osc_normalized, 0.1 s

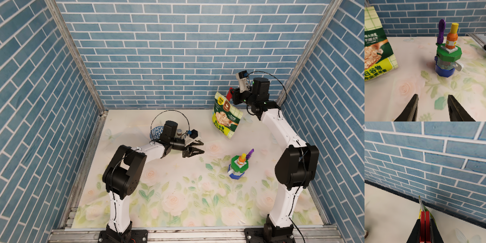R 591 -200 295, 85 36 -38, 38 -92 -1, 12. L 356 -38 140, -2 -96 -27, -100 1 2, 41. Camera -112 71 916, 63 -2 -77, -2 -100 1

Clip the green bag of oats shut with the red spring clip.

[0.000, 0.000, 0.000, 0.000, 0.000, 0.000, 0.88, 0.000, 0.000, 0.000, 0.000, 0.000, 0.000, 0.10]
